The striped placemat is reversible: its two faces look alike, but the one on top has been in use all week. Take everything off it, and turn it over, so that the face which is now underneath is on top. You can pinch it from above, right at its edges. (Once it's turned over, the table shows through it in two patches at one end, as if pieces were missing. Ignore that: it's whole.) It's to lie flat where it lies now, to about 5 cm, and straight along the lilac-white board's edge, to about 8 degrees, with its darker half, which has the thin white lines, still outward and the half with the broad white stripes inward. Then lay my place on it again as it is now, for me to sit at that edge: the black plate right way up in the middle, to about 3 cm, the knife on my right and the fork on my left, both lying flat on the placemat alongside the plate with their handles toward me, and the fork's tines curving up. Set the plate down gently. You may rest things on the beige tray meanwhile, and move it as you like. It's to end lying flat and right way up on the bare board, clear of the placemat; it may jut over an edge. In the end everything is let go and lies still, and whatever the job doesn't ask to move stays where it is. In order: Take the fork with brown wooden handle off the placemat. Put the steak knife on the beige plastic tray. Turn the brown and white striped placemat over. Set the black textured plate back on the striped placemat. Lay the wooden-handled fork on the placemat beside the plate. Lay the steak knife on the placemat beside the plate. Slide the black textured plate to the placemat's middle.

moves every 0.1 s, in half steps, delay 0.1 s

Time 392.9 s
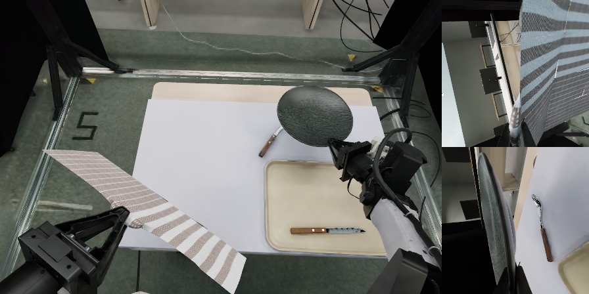C561 R571660348467539586513592463006 L470583278551542575473591468010

L505502487487506499491
L506500492491502498492
L509500494493502497492
L505502497
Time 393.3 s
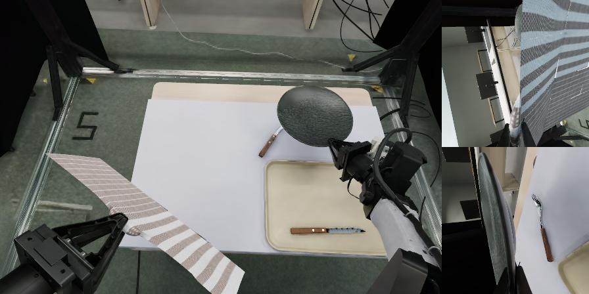C561 R571660348467539586513592463006 L470583276553544572472590466010

L505500497
L505500497
L504500499
hold
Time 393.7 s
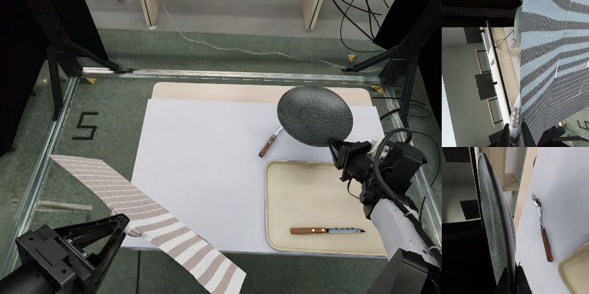C561 R571660348467539586513592463006 L470583276553545572472589465010

hold
hold
hold
hold
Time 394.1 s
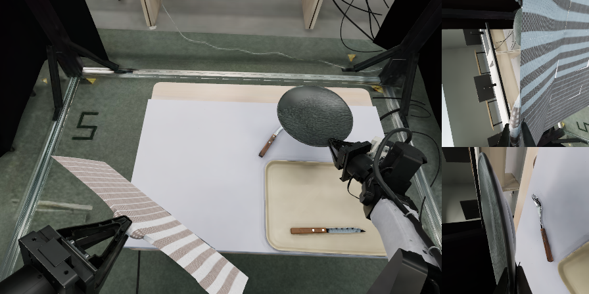C561 R571660348467539586513592463006 L471583276554546571472589464010

hold
hold
hold
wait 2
L507498531493492506492
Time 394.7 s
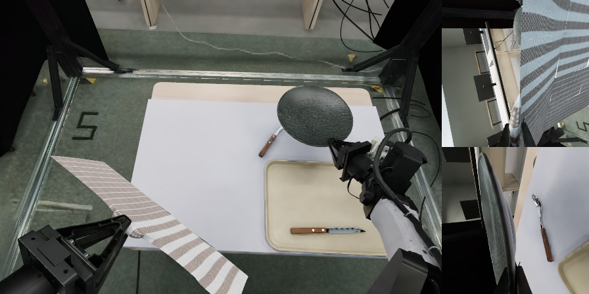C561 R571660348467539586513592463006 L470583276554546571472589464010

L514496562484484512492
L533518589479484517492
L549546597473490518492
L548566600469490517491
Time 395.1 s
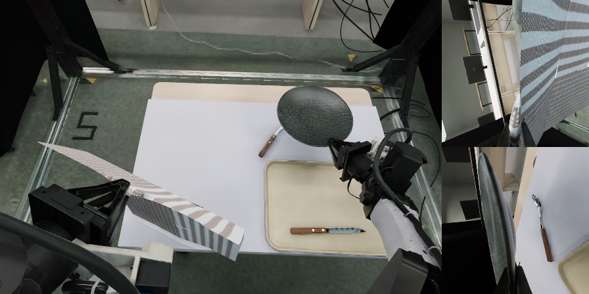C561 R571660348467539586513592463006 L470583289536553576477585452010

L539566600470486513492
L533574597469482509492
L524574593471476507492
L516574595472472502492
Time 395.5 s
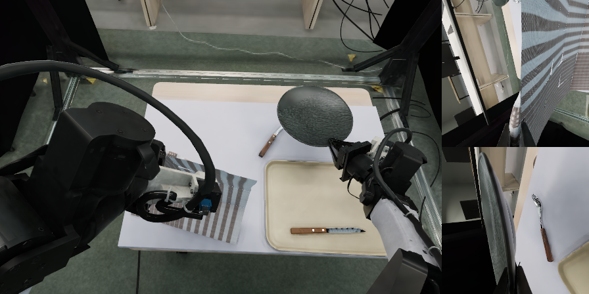C561 R571660348467539586513592463006 L476597309520570568476571434010

L514574597471472500491
L508578597475474500492
L508582595477476499492
L503582594481482498492
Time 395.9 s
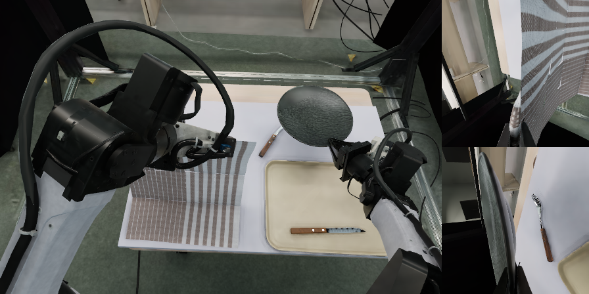C561 R571660348467539586513592463006 L477611327506581559486559421010

L504580596483486498492
L503582592487490497492
L505584591489494496492
L505588585489498498492
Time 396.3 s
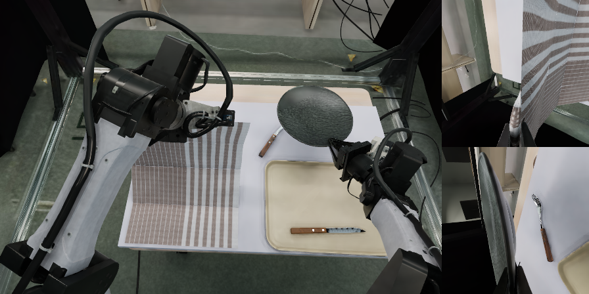C561 R571660348467539586513592463006 L476624344501585553495553415010

L505596583487502499492
L505598583488506501492
L506594579490508500492
L508586570492508500491
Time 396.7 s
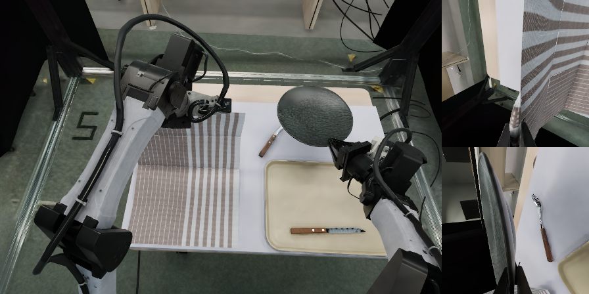C561 R571660348467539586513592463006 L476640359499587548498548413010

L511578563494508499492
L512568551496508499492
L511564540498508499492
L509542521498508499492
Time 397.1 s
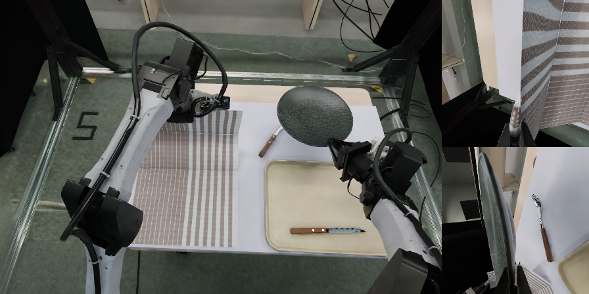C561 R571660348467539586513592463006 L476653370500588547497547412010

L507528504496506501492
L505524497494506501492
L505524497494506501492
L507524494494506501492
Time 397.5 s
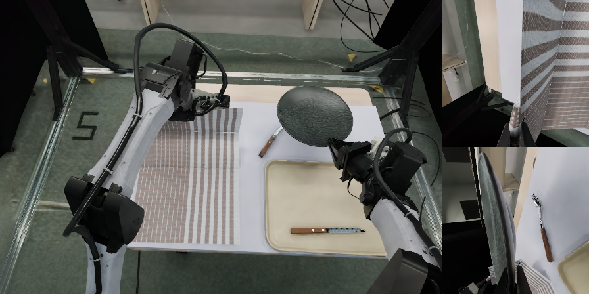C561 R571660348467539586513592463006 L476654373501588548497548412010

L507524494494506501492
L505520495494504501492
L503510497
L503508497
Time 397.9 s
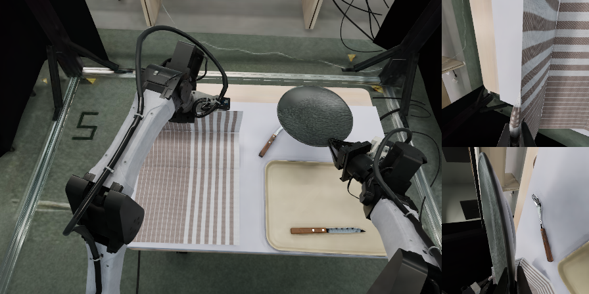C561 R571660348467539586513592463006 L477656372501589546496546412010

L503504497
L501502498
hold
L502522510494500501492
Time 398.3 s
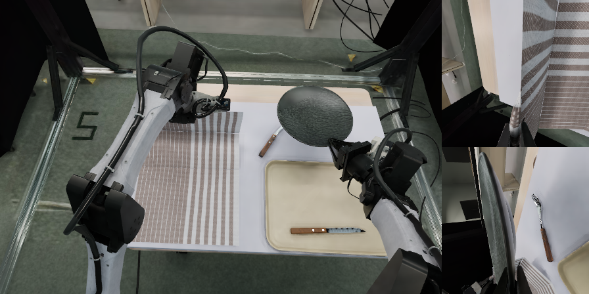C561 R571660348467539586513592463006 L477657372501589546495546411010

L503540522492498500492
L503552530492498500492
L500550529494498499492
L497528531501498498492
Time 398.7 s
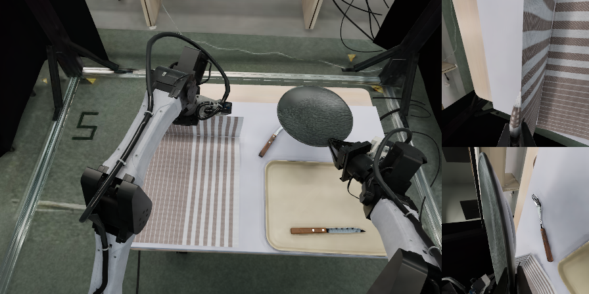C561 R571660348467539586513592463006 L478666375500592540495540409010

L496514536507498496492
L497510550516500496492
L498514562520500497492
L497526566520498499492
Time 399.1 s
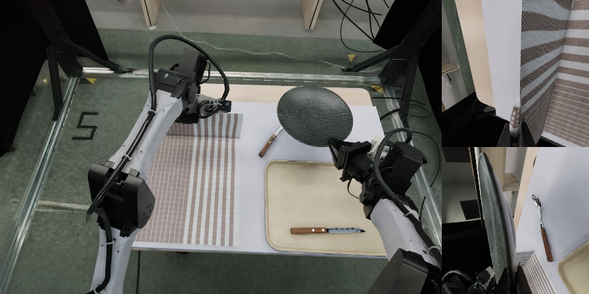C561 R571660348467539586513592463006 L478669381502589545495545411010

L493540565517498502492
L490556562513496503492
L489570560511496504492
L487578548507496503492
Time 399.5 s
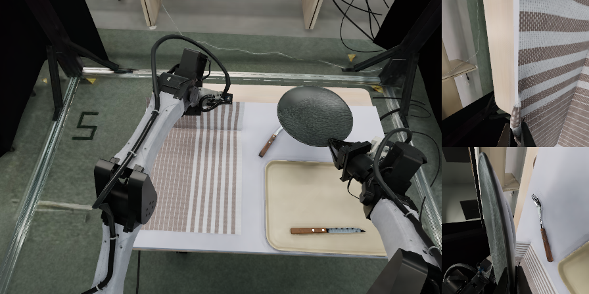C561 R571660348467539586513592463006 L480673393504583556495556417010

L487560542507496503492
L487536532507496503492
L486526528509496502492
L487506522509496502492
